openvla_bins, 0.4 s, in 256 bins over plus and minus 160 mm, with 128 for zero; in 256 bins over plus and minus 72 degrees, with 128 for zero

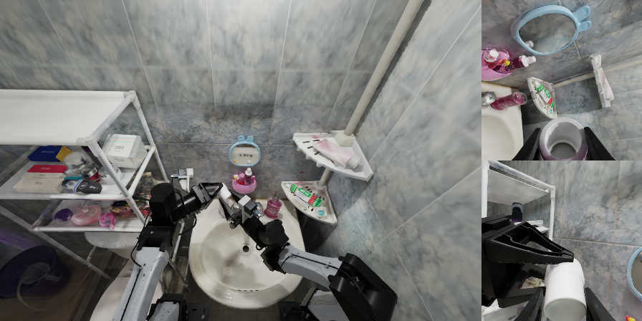R -48 121 632, -69 -71 17, 69 -55 48, 41. L -77 94 636, 75 -36 55, 34 -51 -79, 42. Camera 867, 2 -71 -71

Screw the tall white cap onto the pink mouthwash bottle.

129 128 128 128 128 128 0 128 128 128 128 128 127 146
